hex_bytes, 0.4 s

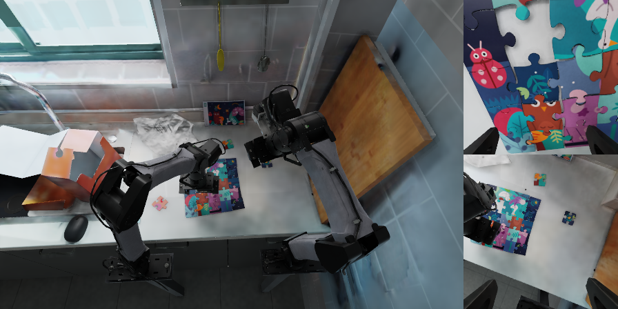R 99 620 414, -19 90 40, 91 1 41, 91. L -108 878 405, 0 100 1, 100 0 0, 89. Camera 919, 1 84 54, 100 -1 0

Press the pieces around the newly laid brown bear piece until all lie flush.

80080080080080080000085B7DF84B7EE806A8605D
